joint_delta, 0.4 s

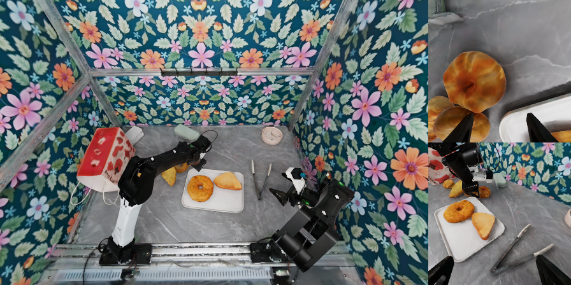R joints -52 72 50 -85 -70 -108, 216 -320 214, 66 67 -35, 71 -71 -1, 92. L joints -37 126 98 -44 -17 2, 421 41 57, 41 6 -91, -55 -78 -29, 61. Camera -115 -55 884, 63 -1 -77, -1 -100 0

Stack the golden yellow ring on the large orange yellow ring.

R500500500500500500501 L502483482537491511499
